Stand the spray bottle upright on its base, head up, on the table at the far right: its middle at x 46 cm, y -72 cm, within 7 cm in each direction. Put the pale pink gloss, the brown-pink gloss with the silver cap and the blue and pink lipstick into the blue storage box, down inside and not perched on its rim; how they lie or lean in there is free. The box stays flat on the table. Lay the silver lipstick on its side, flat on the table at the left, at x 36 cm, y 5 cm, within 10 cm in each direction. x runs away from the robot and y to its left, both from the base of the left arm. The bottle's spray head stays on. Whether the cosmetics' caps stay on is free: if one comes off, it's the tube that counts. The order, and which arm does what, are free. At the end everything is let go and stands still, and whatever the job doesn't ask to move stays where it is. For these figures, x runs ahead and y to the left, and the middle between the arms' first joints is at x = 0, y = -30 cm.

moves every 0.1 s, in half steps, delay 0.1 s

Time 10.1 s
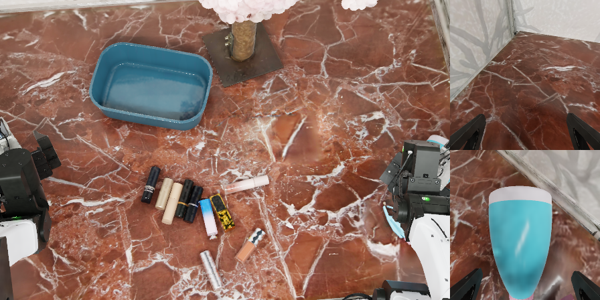C567 R602776350545575549576497435095 L401769369458542580589503545096

R513516539527496484500
R509510535521496490500
R506508529515494493500
R504510520510494495500
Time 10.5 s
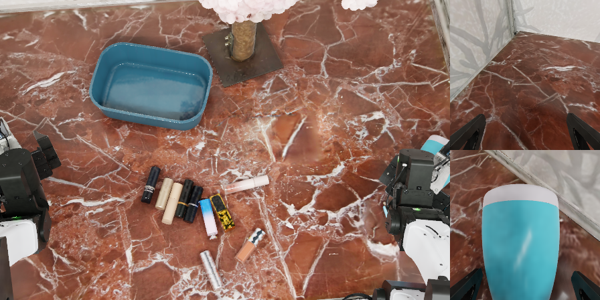C567 R603779354548568555576499435095 L401769369458542580589503545096

R503516512506496496500
R501520508504496496500
R502520506504496498500
R502518504504494498500
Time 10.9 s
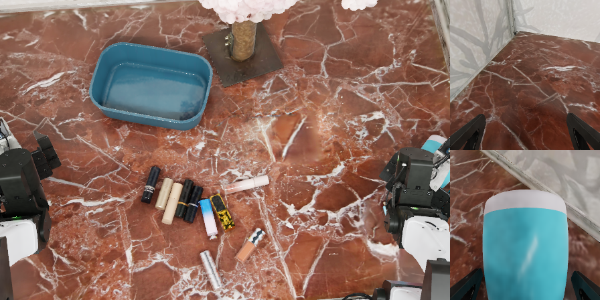C567 R604782356549567556576499435095 L401769369458542580589503545096

R500512502504494498500
R494508502502494498500
R492508501502494500500
R492510499500494500500
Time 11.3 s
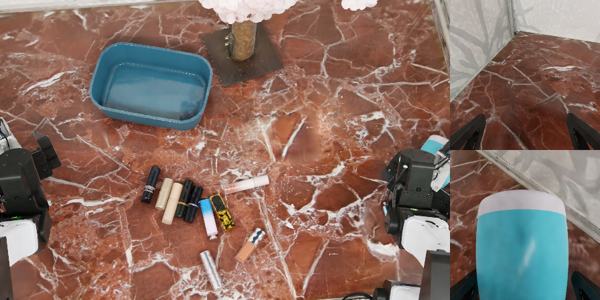C567 R606782356550565557575499434095 L401769369458542580589503545096

R492510497
R492510497500494500500
R492508497
R494506500
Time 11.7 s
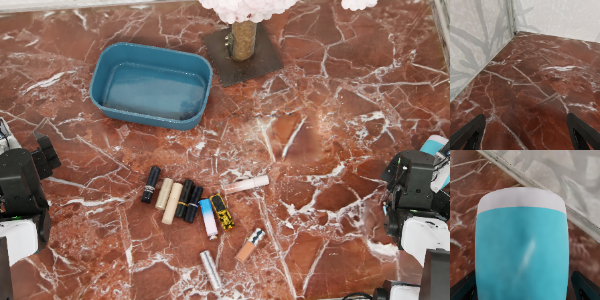C567 R605783356550565557576499435095 L401769369458542580589503545096

R496502502
R496502502
hold
hold
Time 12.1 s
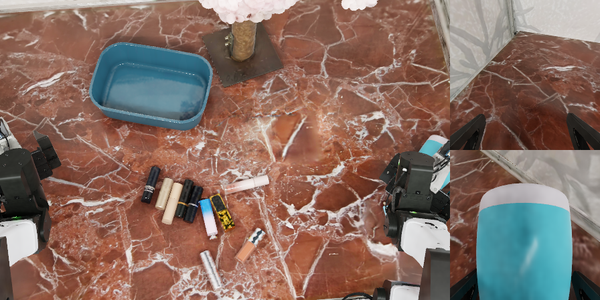C567 R605783356549565558577499436095 L401769369458542580589503545096

R498502498498500500460
R498500498498500500460
R500500498498500500460
R500500498498500500460
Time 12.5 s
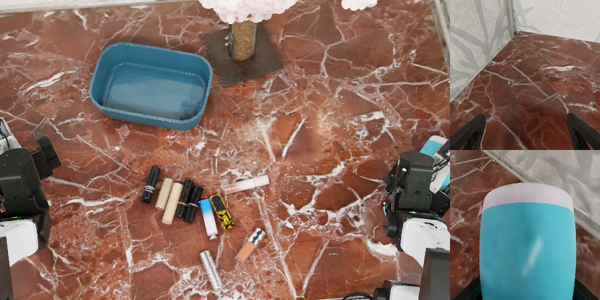C567 R605783356549565558577499436074 L401769369458542580589503545096

R500500498498500500460
R500500498498500500460
R500474500496498498490
R500446504494496498490
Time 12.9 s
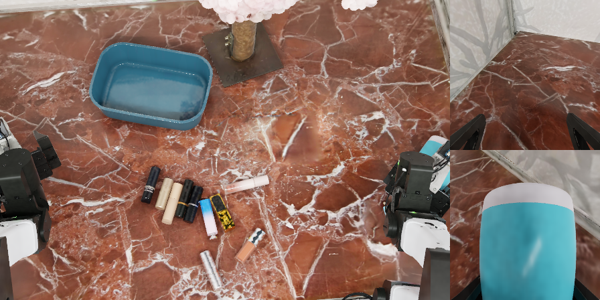C567 R605783356549565558577499436073 L401769369458542580589503545096

R499436510485490489490
R501438518477484480490
R501458512466478473490
R504470504460478469490
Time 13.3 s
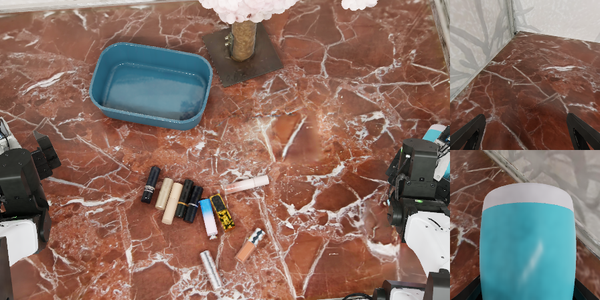C567 R604774359548567557582490443073 L401769369458542580589503545096

R507472509459478467490
R507468515460478467490
R509466519462476467490
R508466521462476467490
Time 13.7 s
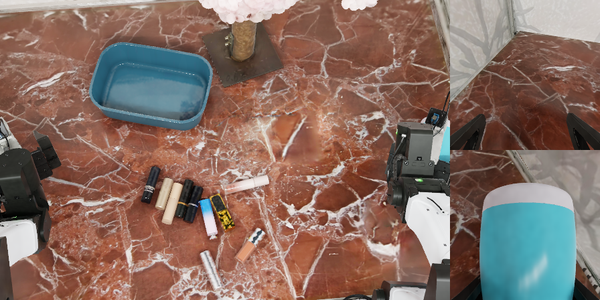C567 R603771361550571549585468459073 L401769369458542580589503545096

R508470523462476467490
R508472525462476467490
R508474527462474467490
R508476527462474467490
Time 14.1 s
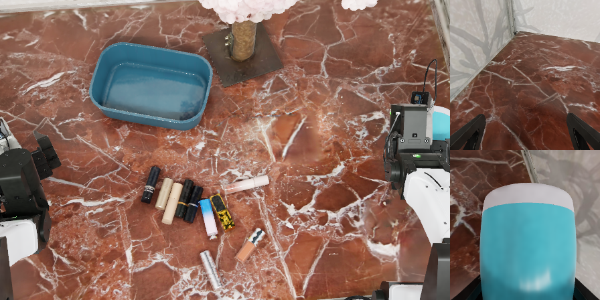C567 R602768365553573543584451479073 L401769369458542580589503545096

R508476529462474467490
R508478531462474469490
R508480531462474469490
R508482531462474469490
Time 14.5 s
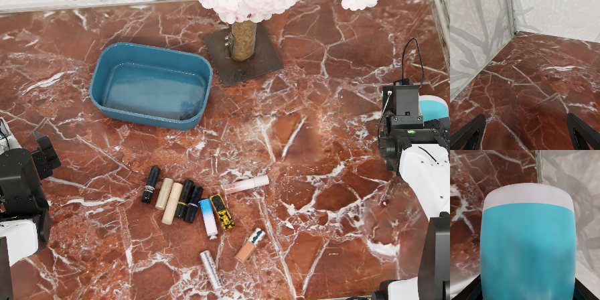C567 R602766370557574537579439502073 L401769369458542580589503545096

R508484531462474469490
R508484531460472471490
R508484531460472471490
R508482529460472471490
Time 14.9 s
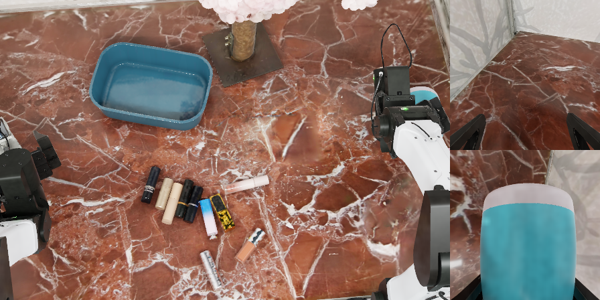C567 R601766376560574531569433526073 L401769369458542580589503545096

R506484529460472471490
R506486529458472471490
R506486529458472471490
R508488527458472471490
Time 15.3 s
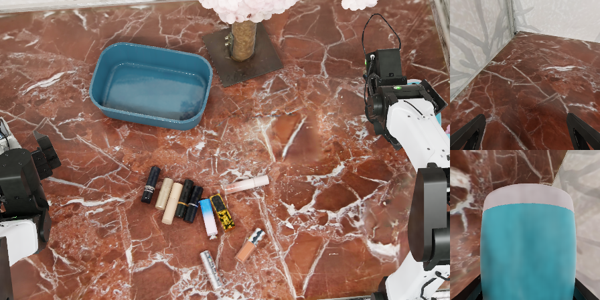C567 R601765381563573527556433549073 L401769369458542580589503545096

R508486525456472472490
R508486525456472472490
R506486527456472472490
R506488525454472472490
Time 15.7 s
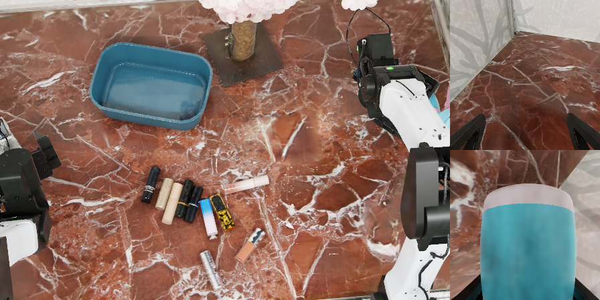C567 R600764387567571523541440568073 L401769369458542580589503545096

R506490523454472472490
R508490523452472472490
R508488521452470472490
R508488523452470472490
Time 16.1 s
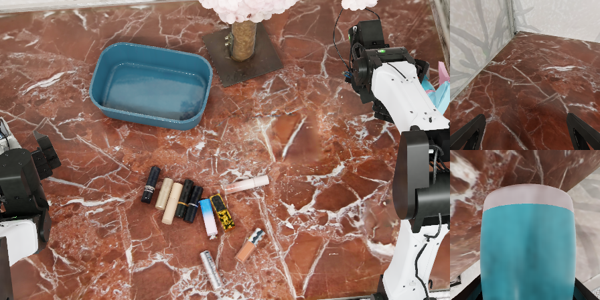C567 R600763392570568519524451584073 L401769369458542580589503545096

R506488521450470474490
R506490523450472474490
R506494521450472474490
R507496519448472472490
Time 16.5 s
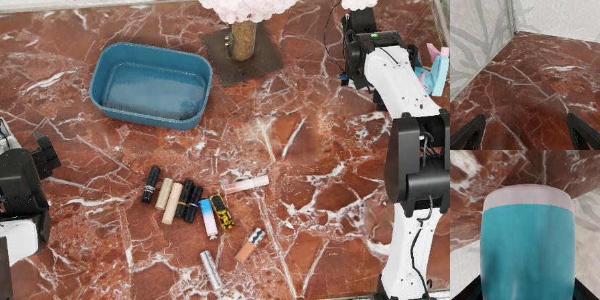C567 R599763398574566516508468594073 L401769369458542580589503545096

R509502517448470472490
R509504517446470472490
R509514511458478477490
R509518507467484481490
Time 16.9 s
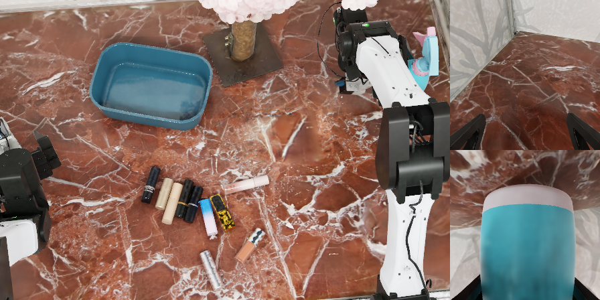C567 R598765402577562514492488599073 L401769369458542580589503545096

R510520501477490486490
R510514501483494487490
R508512503489496489490
R508512505491496489490
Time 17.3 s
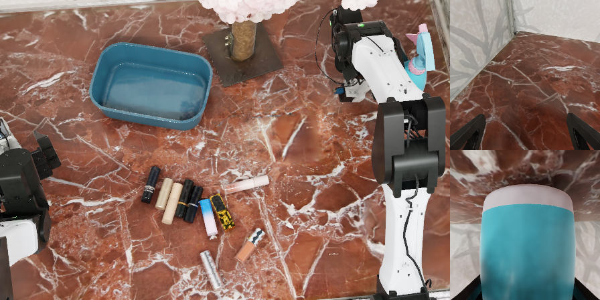C567 R599769403578561512488497599073 L401769369458542580589503545096

R508512507493496489490
R507514509493496489490
R508512507493498489490
R506508502493498489490
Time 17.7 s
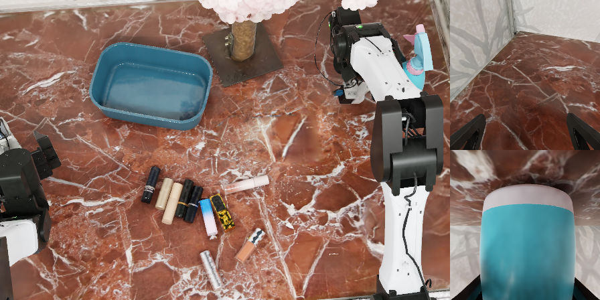C567 R599771404578561512486498599073 L401769369458542580589503545096

R506500502495500490490
R506498500495500492490
R508498501495500492490
R508498497495500492490
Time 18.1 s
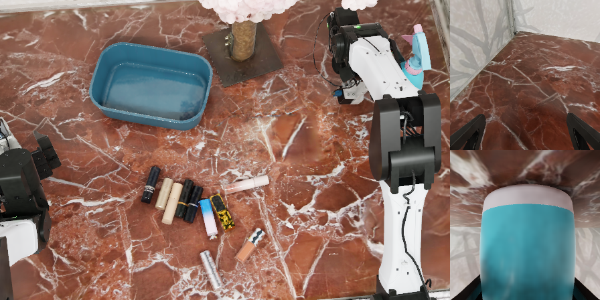C567 R598771404579560512486498599073 L401769369458542580589503545096

R508498495494500494490
R506498494496500496490
R504498496
hold
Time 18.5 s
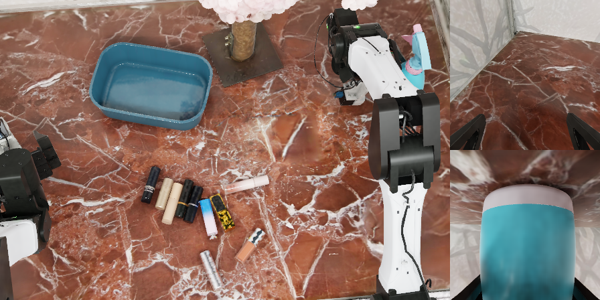C567 R599771404580559511486500599073 L401769369458542580589503545096

hold
hold
hold
R500502500500500500515 L525502484492500495500
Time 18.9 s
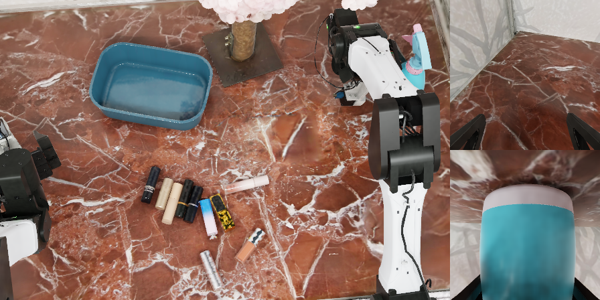C567 R599771404581558511486501599073 L401769369458542580589503545096

R500500500500500500515 L553504470483502493500
R500500500500500500514 L574502456477502490500
L576504448473498488500
L569512441469494488500
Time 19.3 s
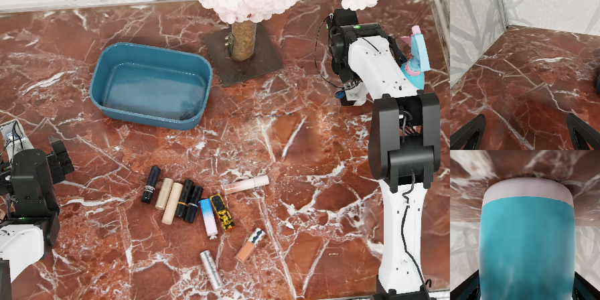C567 R599771404581558511486501599087 L410769366463548579591504541096

L565514441467492487500
R488494499 L563512439467490487500
R476486496 L563510437467490487500
R466480495 L561510435467490489500
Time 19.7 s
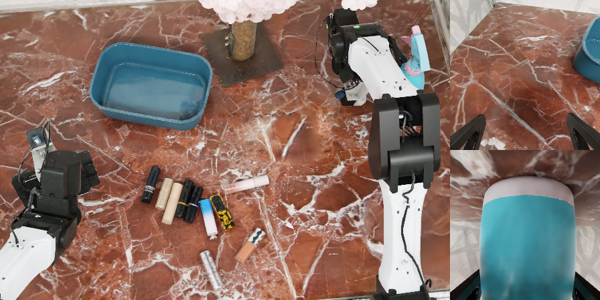C567 R599770404581558511486501599087 L426770358469563571593503537096

R458480493 L560508432467490489493
R459482491 L560506432467490489493
R463482487 L559504434469488490500
R465482485 L559506434469488491487
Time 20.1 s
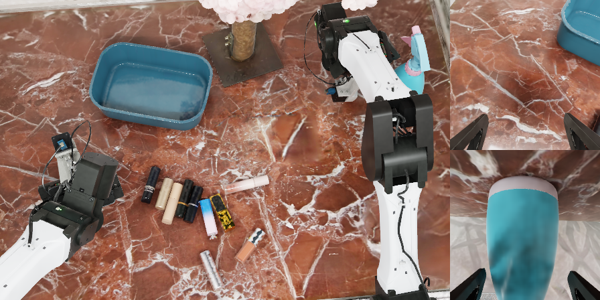C567 R593766404581557513484500599087 L439770350475574562593502535089

R465480483 L558512432466490493487
R463480485 L558512430466490493493
R473490486 L560510432467492491486
R485498487 L563508433465492491486
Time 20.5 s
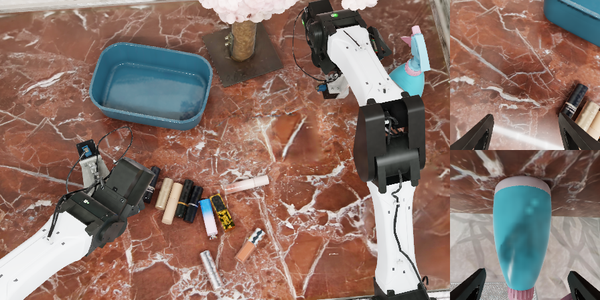C567 R587761404581557513484500599087 L451771343478583551594503535070

R495506486 L565508433465492491493
R499508490 L566506431465492491487
R498508494 L564506429465492491487
R496508494 L564506431465494491492
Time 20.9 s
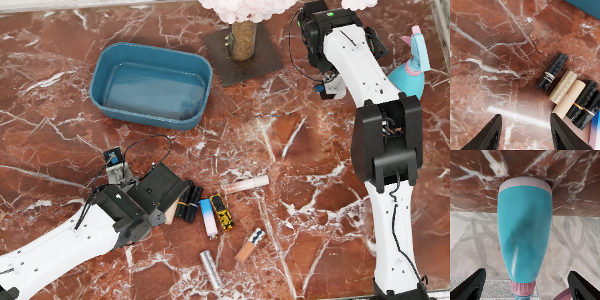C567 R587761403581557512485501599087 L464772335484591539594502534051

R498506496 L564506431465494491492
R496506496 L566504431465494491493
R496504498 L566504431464494493500
R496502500 L566504431464496493500
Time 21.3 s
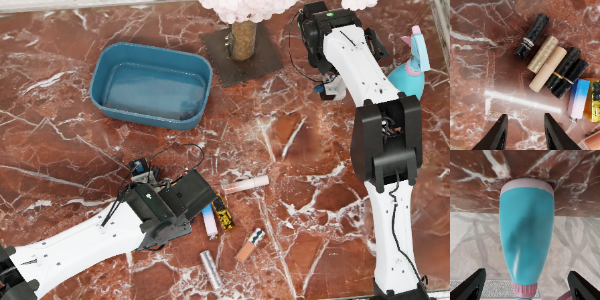C567 R587762402581557511486501599087 L477773328491596526594499533044

R498502500 L564506431464496493500
L555506434466496495500
L538504445472496498500
L528510454476496500500
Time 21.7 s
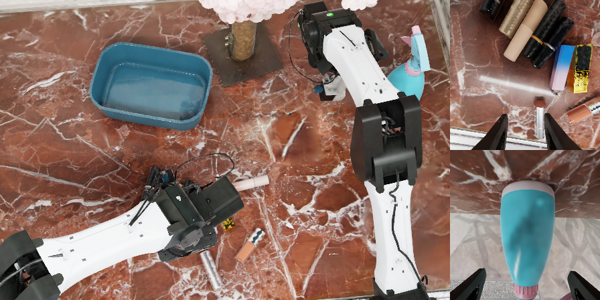C567 R587762402581558511486501599087 L489774320498599513595498533044

L519514459480496502500
L519516463482496505500
L516514469486496503500
L514510473488496503500
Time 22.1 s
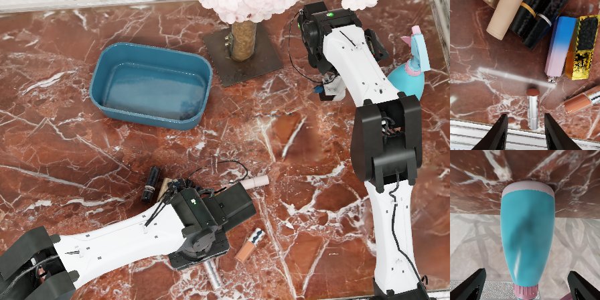C567 R587762402581558511486501599087 L493777316499600506594499533044

L512506479490496503500
L512506481490498503500
L512508481492498503500
L510508481492498501500
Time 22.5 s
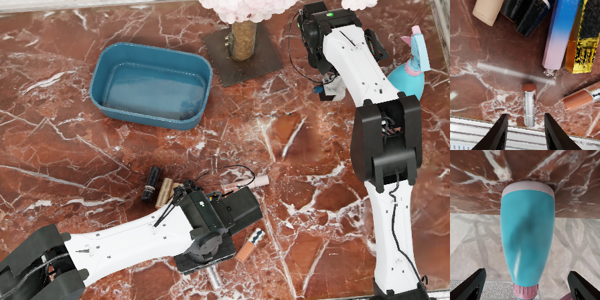C567 R587762402581558511486501599087 L495778315500600503594500533044

L509506483492498501500
L505504486494498504500
L499502488494498506500
L497500490496498506500
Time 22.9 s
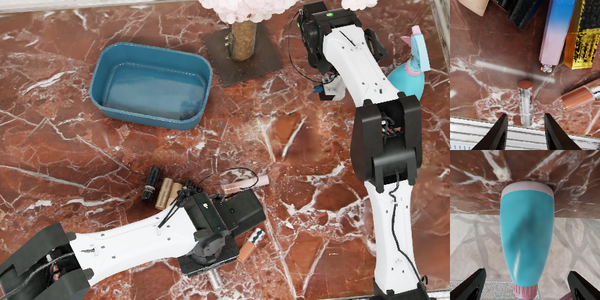C567 R587762402581558511486501599087 L497779313501600501594499533044

L497498490496498506500
L495498490496498506500
L497498490496498506500
L493498489496498506500
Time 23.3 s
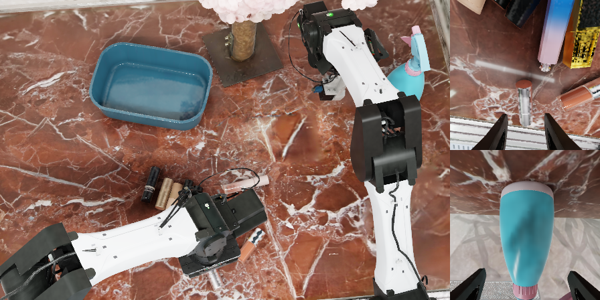C567 R587762402581558511486501599087 L497779313501600501594499534044

L491500491498498506500
L491500493
L494500498
hold
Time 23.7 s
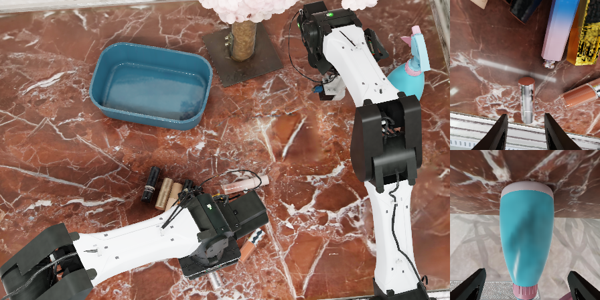C567 R587762402581558511486501599087 L496779312499600499594501535044

hold
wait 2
L504516498
L506528496
L506536494
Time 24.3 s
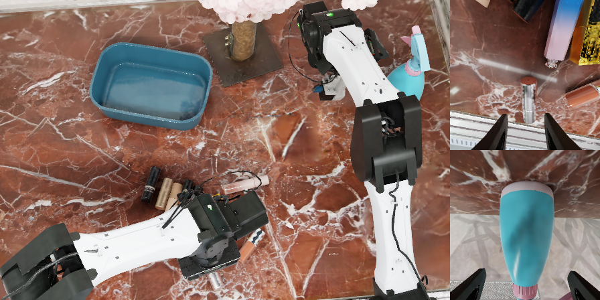C567 R587762402581558511486501599087 L497780312498600499594502534044

L502532496
L500530498
L502526502
L500528502
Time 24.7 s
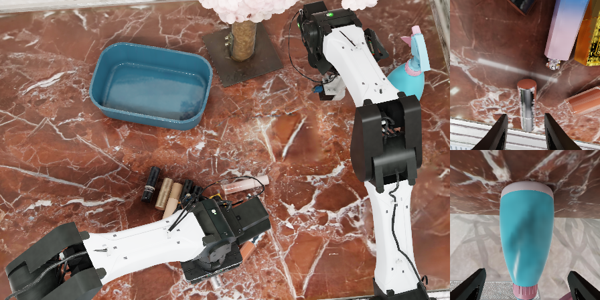C567 R587762402581558511486501599087 L497783311498600499594502535044

L498530500
L496530500
L498530500
L498524500
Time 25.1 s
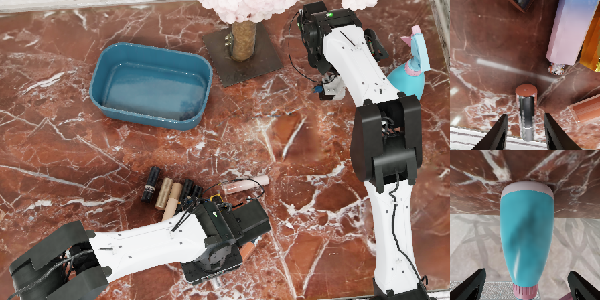C567 R587762402581558511486501599087 L497786311498600499594502535044

L498518500
L498512500
L496512500
L496510498
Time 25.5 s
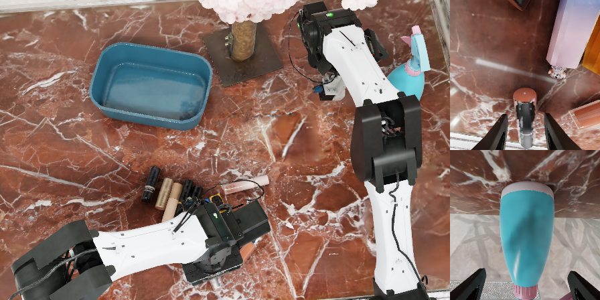C567 R587762402581558511486501599087 L498787311499600499594501535044

L496508498
L498504500
hold
hold
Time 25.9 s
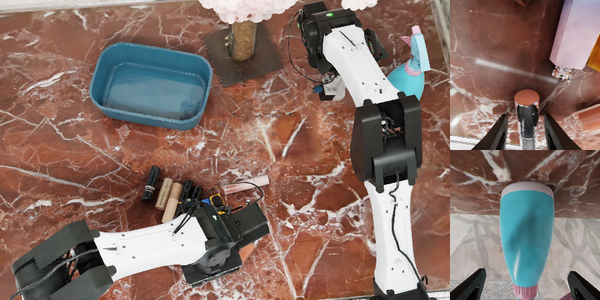C567 R587762402581558511486501599087 L497789311499600499594501534044

hold
L498500502500498500460
L498500502500498500460
L498500502500500500478
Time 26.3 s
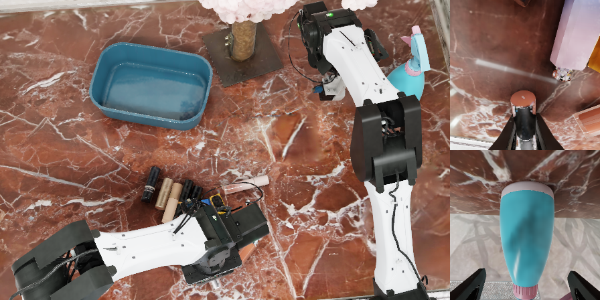C567 R587762402581558511486501599087 L497789311499600500594501535021

L498500500500500500480
L498500500500500500480
L498500500500500500480
L485456509
L473412516
L450404526
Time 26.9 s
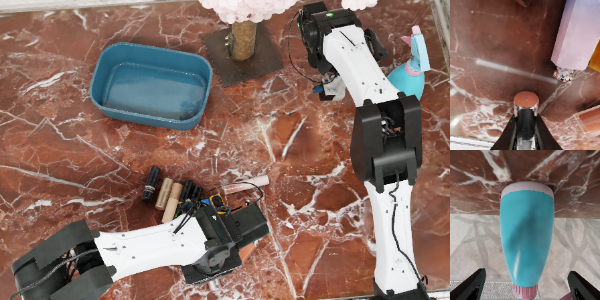C567 R587762402581558511486501599087 L495787311497600499594504535020

L441406541
L426430542
L442456525498506502490
L438474523498508502490
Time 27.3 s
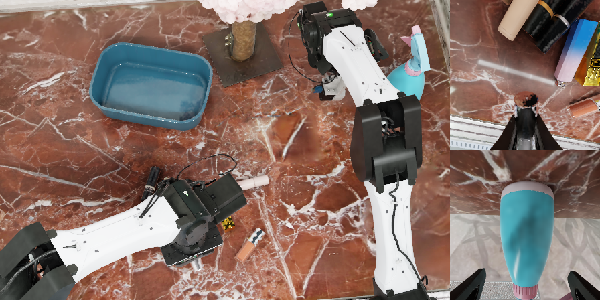C567 R587762402581558511486501599087 L488776318500600500592500539020

L432482527498510502490
L421484534498510500490
L440480529500508498490
L443482530502512496490
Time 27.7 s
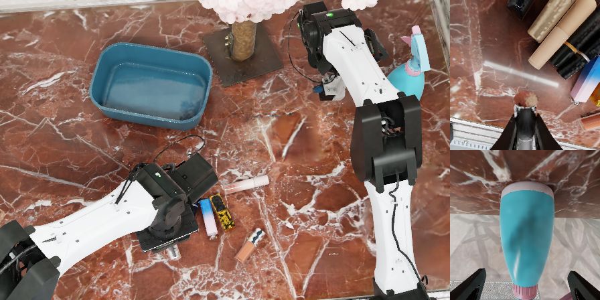C567 R587762402581558511486501599087 L477776323498600498592503539020

L441482531502512496490
L429484539502512496490
L445482534502510496490
L445484532502512496490
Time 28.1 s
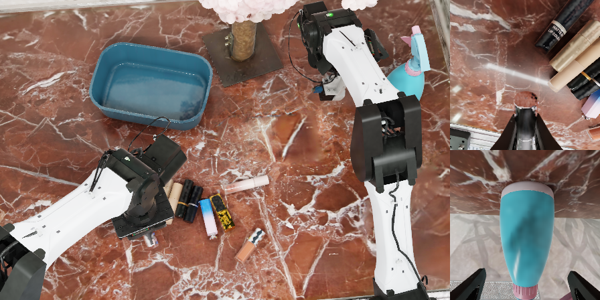C567 R587762402581558511486501599087 L465775330498600497592503540020

L441484533502512496490
L431484539502510496490
L445484530502510496490
L447484530502512498490
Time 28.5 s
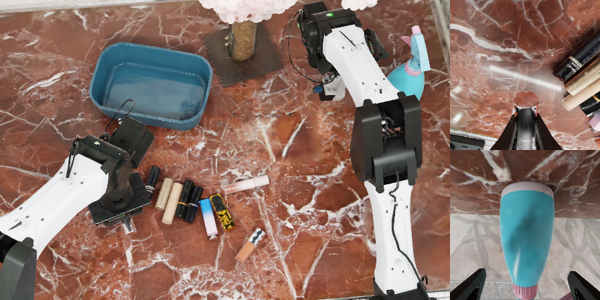C567 R587762402581558511486501599087 L454776336498600497591503540020

L443484534502512498490
L430484543504512498490
L445484538504510498490
L449484542504512498490
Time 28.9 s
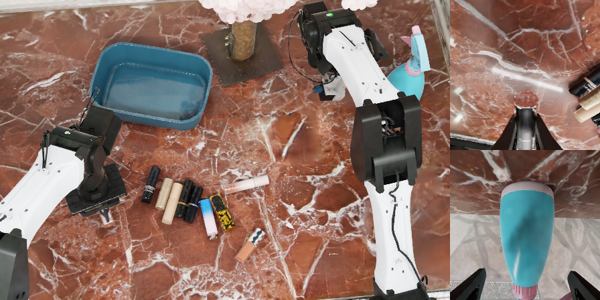C567 R587762402581558511486501599087 L444775340499600497592502540020

L444486548502512498490
L433486555502512496490
L446488544502510498490
L449488540504512498490
